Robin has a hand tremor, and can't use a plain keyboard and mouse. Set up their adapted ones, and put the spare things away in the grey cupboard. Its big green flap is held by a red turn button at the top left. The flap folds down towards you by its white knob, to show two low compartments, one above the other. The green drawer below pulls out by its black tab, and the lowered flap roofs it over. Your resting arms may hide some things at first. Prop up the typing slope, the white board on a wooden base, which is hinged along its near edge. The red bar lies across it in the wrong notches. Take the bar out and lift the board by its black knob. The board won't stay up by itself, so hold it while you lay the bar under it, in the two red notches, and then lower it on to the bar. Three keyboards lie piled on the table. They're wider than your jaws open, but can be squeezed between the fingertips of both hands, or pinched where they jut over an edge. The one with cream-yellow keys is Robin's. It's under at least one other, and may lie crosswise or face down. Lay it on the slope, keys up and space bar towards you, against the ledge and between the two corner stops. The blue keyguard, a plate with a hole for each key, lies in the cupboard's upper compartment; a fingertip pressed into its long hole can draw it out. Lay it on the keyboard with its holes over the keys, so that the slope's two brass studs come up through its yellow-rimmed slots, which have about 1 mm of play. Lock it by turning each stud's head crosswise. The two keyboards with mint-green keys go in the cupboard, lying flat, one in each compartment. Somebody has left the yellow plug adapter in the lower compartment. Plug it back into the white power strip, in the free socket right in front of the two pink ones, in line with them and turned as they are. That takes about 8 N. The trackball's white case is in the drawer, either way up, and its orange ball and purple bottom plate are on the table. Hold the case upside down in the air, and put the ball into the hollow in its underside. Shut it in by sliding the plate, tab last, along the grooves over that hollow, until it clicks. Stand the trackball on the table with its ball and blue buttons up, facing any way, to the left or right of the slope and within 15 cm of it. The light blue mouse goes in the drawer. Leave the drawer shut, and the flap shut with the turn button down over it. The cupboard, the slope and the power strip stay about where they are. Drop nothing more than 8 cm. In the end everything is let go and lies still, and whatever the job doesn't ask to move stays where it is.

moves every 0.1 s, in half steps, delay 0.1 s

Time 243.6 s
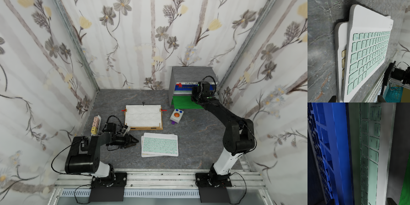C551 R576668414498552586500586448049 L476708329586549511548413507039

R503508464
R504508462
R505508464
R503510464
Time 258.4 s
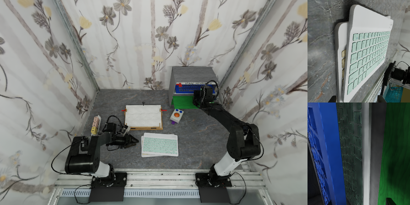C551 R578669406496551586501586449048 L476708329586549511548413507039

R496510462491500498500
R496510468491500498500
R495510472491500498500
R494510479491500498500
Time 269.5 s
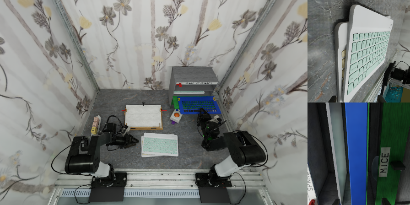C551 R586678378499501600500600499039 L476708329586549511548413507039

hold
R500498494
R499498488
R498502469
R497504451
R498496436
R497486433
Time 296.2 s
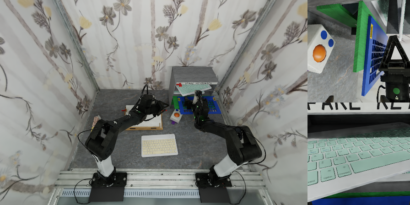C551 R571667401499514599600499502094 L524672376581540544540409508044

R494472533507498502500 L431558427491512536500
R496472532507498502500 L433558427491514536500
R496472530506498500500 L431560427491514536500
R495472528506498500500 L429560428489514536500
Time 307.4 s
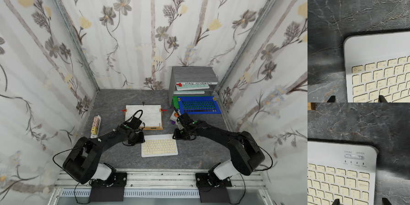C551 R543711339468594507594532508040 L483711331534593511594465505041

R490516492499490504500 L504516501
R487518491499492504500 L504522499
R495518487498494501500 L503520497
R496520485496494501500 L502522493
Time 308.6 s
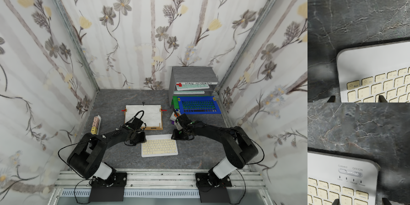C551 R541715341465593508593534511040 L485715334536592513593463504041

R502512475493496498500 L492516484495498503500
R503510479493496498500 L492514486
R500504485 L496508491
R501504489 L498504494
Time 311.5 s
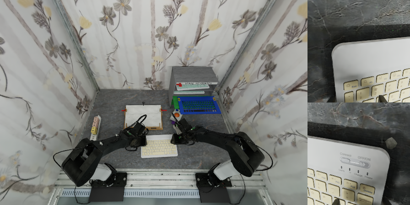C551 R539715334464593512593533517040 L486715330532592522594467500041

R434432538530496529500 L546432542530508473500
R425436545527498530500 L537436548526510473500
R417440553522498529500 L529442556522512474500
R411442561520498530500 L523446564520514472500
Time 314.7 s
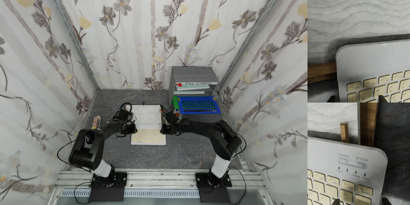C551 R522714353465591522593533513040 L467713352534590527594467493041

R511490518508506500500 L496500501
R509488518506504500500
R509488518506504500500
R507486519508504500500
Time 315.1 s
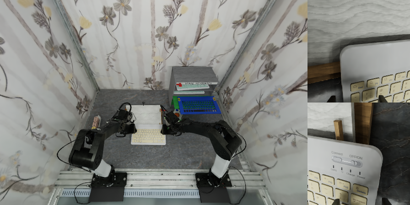C551 R522715353465591521594533513040 L467714352534590527594467493041

R507486519507506502500
R505488517507504502500
R504488515507504502500
R501488512506502500500
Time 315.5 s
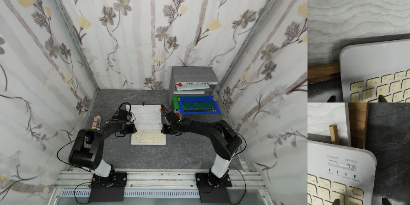C551 R523714354465591522594533512040 L467713352535590527594466491041

R498490507
R497494503
R496496501
hold
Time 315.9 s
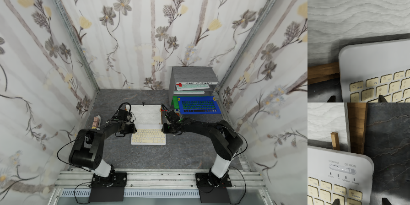C551 R524713355466591525594532512040 L467713352535590527593466491041

hold
R496498499 L496500493500498485500
R493500496501502502500 L492500486502498468500
R492500494 L490498478503498456500
R492502492 L498488478507500448500
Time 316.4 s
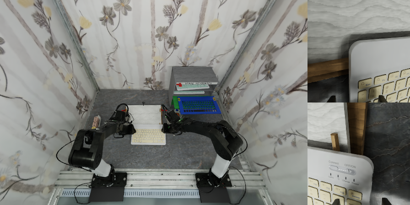C551 R524713355466590525594532512040 L464715350541587526591458495041

R491504488496502501500 L508476483512504443500
R490508486 L510472483514506443500
R492508486 L511474479511506441500
R492510486 L510476477513508441500
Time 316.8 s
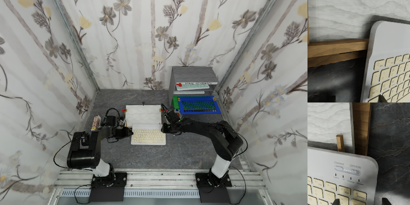C551 R523713355465590526594533512040 L462715347561574530577437499041

R492510484496504499500 L513480478512508443500
R492512484496504499500 L513482478512508445500
R495510487496504499500 L521486484510508458500
R497510488 L526492487506508469500
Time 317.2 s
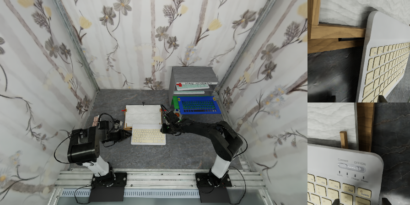C551 R521713354465590526594533511040 L461715344577554533558419497041

R499510490 L529498492504508482500
R499510490 L530502496504506491500
R499510490 L529504501500502494500
R500510492 L529504499
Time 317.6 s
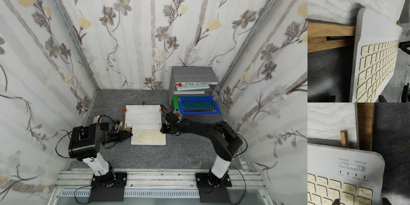C551 R521713354465590526594533510040 L464714344583545534550414492041

R500510494 L523504500
R501508496 L521506501
R501508498 L521506503
R501506498 L521506503
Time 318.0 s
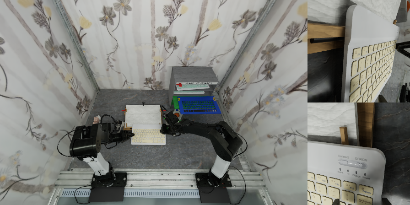C551 R521713353465590525594533509040 L467714344584544533549413491041

R502506499 L515506500
R502506499 L508506500
R499504498 L506506498
R500504500 L506506498
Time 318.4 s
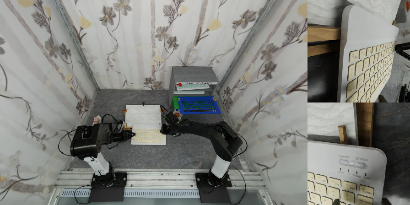C551 R521713353466590525594533509040 L468714345584543534548413492041

R500504500 L505506497
R500504500 L505506497
L505506497
L503506497
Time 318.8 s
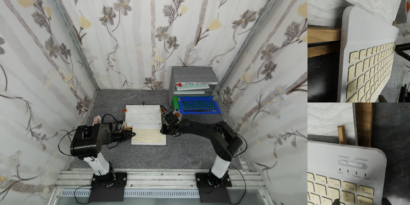C551 R521714353466591525594533509040 L469714345584544534549413492041

L503506495
L501506496
L501506496
L501506496
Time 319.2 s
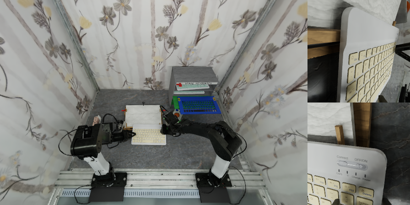C551 R522714353466591525594532509040 L469714345584544533549413492041

L501506496
R499496502498498507500 L501496498498502499500
R499496504497496513500 L502488501498502494500
R497494505497494519500 L505478505501504489500
R492492502496492524500 L508468508502504485500
R493488504496492526500 L514458507503506479495
R491484504498492525500 L519450508503508472495
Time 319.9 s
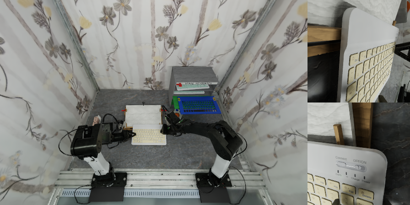C551 R521715353460589522592539508040 L469714345584544533548412494040

R489480505499490527500 L520440507506510467492
R486478504501490529500 L523432508511512464494
R483474505502490531500 L525426510513512462492
R481472505502488531500 L527424507515514461495
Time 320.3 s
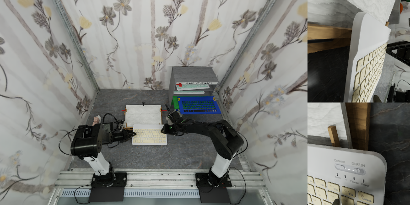C551 R522716353452586519587548507040 L471711345587538532541409498030

R481470505503490526500 L520436505514512467500
R481472505505490519500 L514444505514512476500
R482474503506492515500 L507454504514510482474
R484478502505492511500 L507458502514510484474
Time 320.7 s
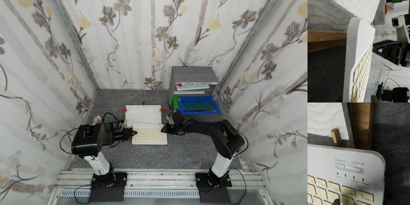C551 R522715354445582517583555507040 L473708345590529531532405497019

R486478502505494511500 L507462502515510486489
R481472507507494513500 L498482509509502496493
R483474507507494511500 L498486509508502498494
R483476505507494511500 L498488507508502498494
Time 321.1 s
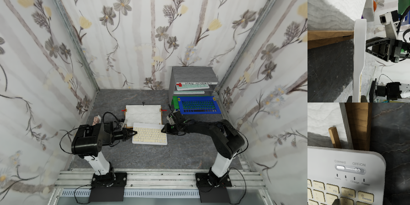C551 R522715354445582516583555507040 L474704345593523529526404493007

R501480496504494509500 L498488507506502498494
R519484487504496507500 L497488505
R538488473503498503500 L500472500
R553496465499500498500 L498458494
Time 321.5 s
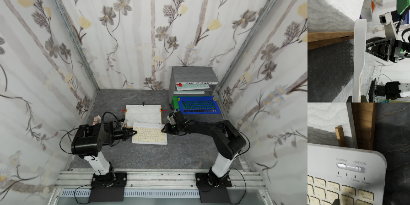C551 R523713353441579517581558510040 L474703345593522528525403492007

R566504452498502492500 L499448490
R576514443495506489500 L499446490
R581522439494508485500 L501456487
R563524457492508486500 L500472492
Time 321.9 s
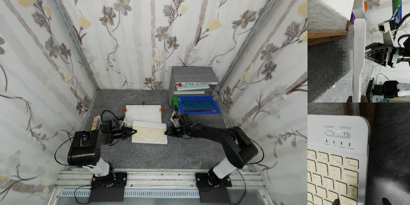C551 R528709346437576517578561515040 L474697344593522529526404490007

R555526465492508484500 L500482494
R555530465490508484500 L499486498
R558534460489508482500 L500486500
R556532462489508482500 L501484502506502498494
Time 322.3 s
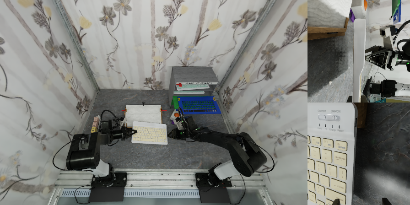C551 R533708342436575518577562516040 L475696343593523528526404493007

R551532466489508482500 L499484502508502498494
R548534469487508483500 L499484502506502498494
R548534469487508481500 L500488500
R546534471487508481500 L500492500
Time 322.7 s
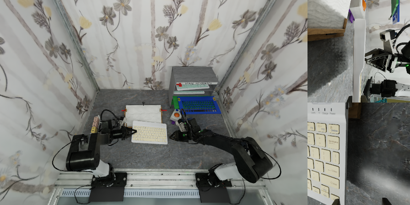C551 R535707339436574519577562516040 L475695343593523528526404491007

R548534469487508483500 L499496498
R546536471487508483500 L499498498
R541536475487508483500 L501496498
R536536480487508483500 L501498498
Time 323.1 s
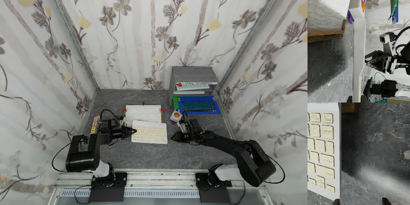C551 R537707337436575519577562517040 L474695344593523528526404491007

R535536483487510483500
R535536483487510483500
R533534483487510483500
R529530486489508482500
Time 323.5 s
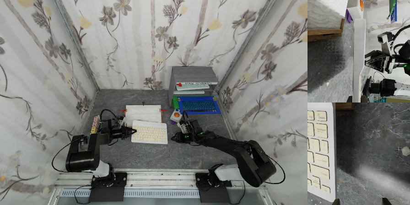C551 R538708336437576518578561515040 L475694343594522528525404490007

R523522492492508486500
R515514496496506491500
R510508499497504495500
R504504501
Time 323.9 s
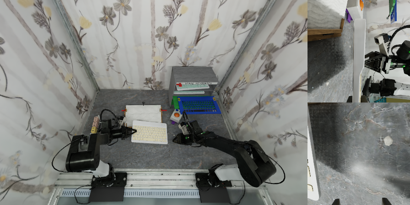C551 R541711334442580517582557511040 L475694343594522528525404490007

hold
hold
R496498501
R496498501
R496498501
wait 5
L494486502504498499494
L486472504
R497498503 L476454510510498499494
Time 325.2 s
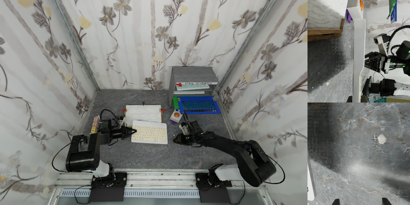C551 R542712334443581516582556510040 L474694343593522528525404491007

R497498503 L471438516514502498494
R501488502506496498500 L463436526516504498494
R502476501512494497500 L459444533514506496494
R502474501512492497500 L469466523507506494494
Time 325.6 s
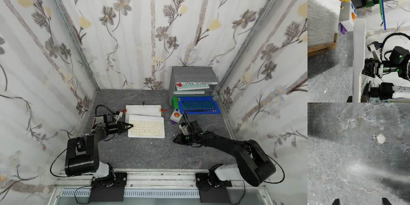C551 R542712334443581516582556510040 L468685350593519532526405482007

R503464503517490493489 L472486528502506493494
R503462505520488491489 L473496532502506493494
R505460505522488488493 L470494545504504493494
R497452513528484482490 L470496558511504493494
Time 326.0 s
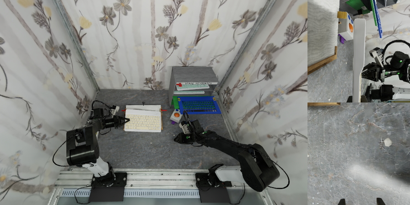C551 R542707335443580519582554516029 L462682359593517532525406477007

R489446521534480479490 L476500560513504493494
R491456521528482480494 L486502543508504492494
R487458528532482479490 L495504536508504492494
R484460535535482476490 L498502533508504492494
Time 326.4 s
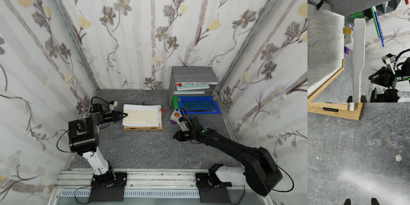C551 R539699338446580525583546530017 L458683369594515532524407471007

R470456545541478475490 L505516536506504492494
R465456555544478472495 L513530534503504495494
R465462557544480472494 L517536525501504496494
R471464553542482472500 L521536515499504496494
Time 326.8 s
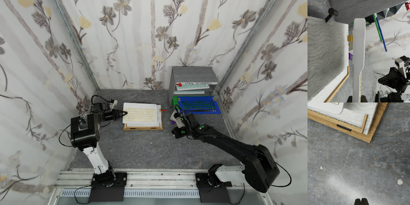C551 R533692344450580534582532547001 L456687375594512533523408468007

R477468547536486478500 L520532507497504497494
R483468544532490481500 L517528502
R485472537529492484500 L515524500
R486474533525492485500 L514524496
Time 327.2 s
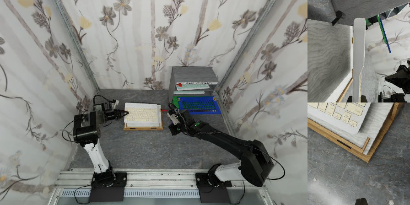C551 R529689350454579541581517556000 L458691378594511533522409466007

R487474528524494488500 L515524494495502497494
R490478523518496491500 L514522492493502498494
R491480521516496492500 L514518490493502498494
R491480521516496492500 L512514491494502500494
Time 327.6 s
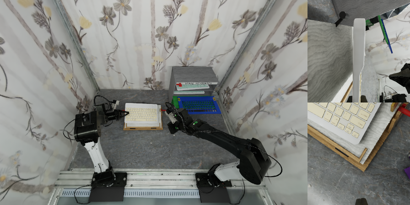C551 R527686353456578546579509560000 L458693379594510533522409466007

R489478521516496492500 L512512489494502500494
R489478520516496492500 L512512489494502500494
R492480517515496494500 L512512489494502500494
R495486512513498495500 L510512491494502500494
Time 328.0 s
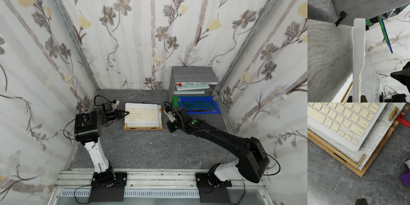C551 R526684355457577548578505562000 L458693379594510532522408466007

R498488509509498496500 L508510492
R496490509510500497500 L503508495
R496490507508500498500 L501506498
R496490507508500498500
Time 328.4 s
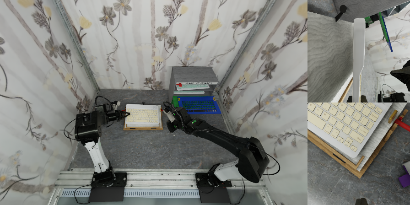C551 R525684355458576549578503563000 L459694377594510531521408468007

R498490507506500498500
R498492507
R499494504
hold
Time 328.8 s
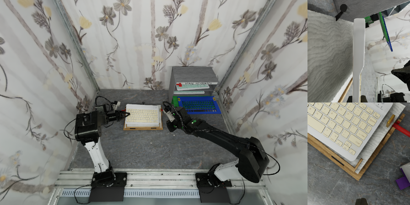C551 R525683356459575551578500563000 L459694377594510531521407468007

hold
hold
R485514514 L501506502
R473528530 L502510501
R461540541 L503516503
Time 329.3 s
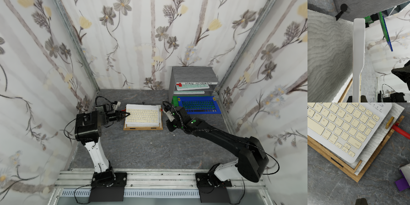C551 R523684358459575551578500563000 L460695377595510531521407468007

R458542546 L505516503
R456534547 L503514505
R453528550505500505500 L504510507
R453528550505500505500 L502506508
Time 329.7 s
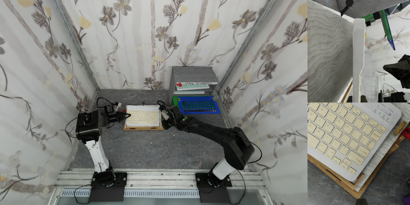C551 R518692364460577550578500563000 L461697377595510530520407469007

R455532549 L503504505
R457534549 L501500504
R458534546 L499500504
R471522532 L499498504
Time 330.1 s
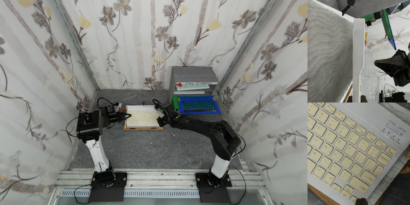C551 R511698372459576551578500563000 L461698377595510530520407468007

R478520526 L499498504
R481518522 L499498504
R483520521 L499500504
R486524516 L499500504
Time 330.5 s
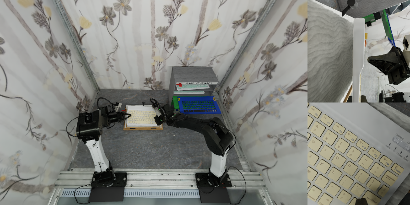C551 R507701377458575552578500563000 L461698377595510531520407468007

R491524513
R491520513
R494516510
R501516504
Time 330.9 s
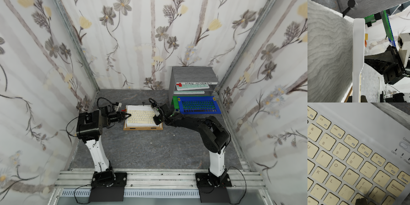C551 R505704379458575552578500563000 L461698377594511531521407468007

R506518498
R510520497
R515528494
R518530491
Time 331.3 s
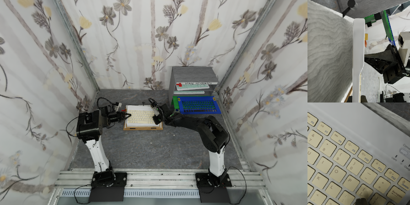C551 R504703380457573553578500563000 L461698377594511531521407468007

R518532489495502495500
R516528492495502495500
R516524492495502497500
R514524492495502497500
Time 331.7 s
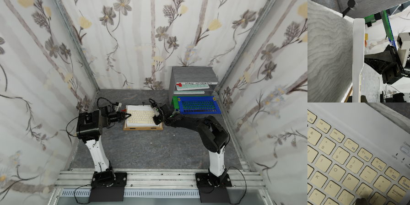C551 R504704380457573553578499563000 L461698377594511531521407468007

R516526492493500498500
R514522492495500497500
R509514496
R506514492
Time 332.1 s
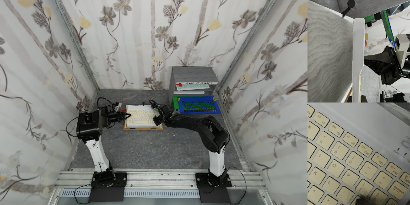C551 R505705379458573553578499563000 L461698377594511531521408468007

R506514492
R506514492495500497500
R506514492495500497500
R506514492495500497500
R507514494495500497500
R507514494495500497500
R506514492495500497500
R506514492495500497500
R506512492 L500500500500500500516
R506514492495500497500 L500500500500500500516
R506514492495500497500 L500500500500500500513
